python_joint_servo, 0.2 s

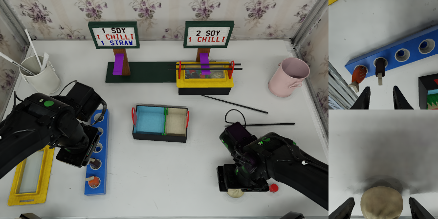R joints 28 77 37 -56 -3 28, 139 -218 23, -10 0 -99, 0 -100 0, 77. L joints -25 82 61 -69 1 -97, 207 203 109, 0 -1 -100, 95 -31 0, 32. Camera 8 -9 717, 49 0 -87, 0 -100 0
right.servo_j([0.483, 1.352, 0.644, -0.970, -0.048, 0.492])
right.gripper.move(0.077)
left.servo_j([-0.441, 1.425, 1.058, -1.200, 0.017, -1.698])
left.gripper.move(0.032)

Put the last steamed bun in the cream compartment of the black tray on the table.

right.servo_j([0.487, 1.345, 0.641, -0.967, -0.045, 0.487])
right.gripper.move(0.073)
left.gripper.move(0.033)
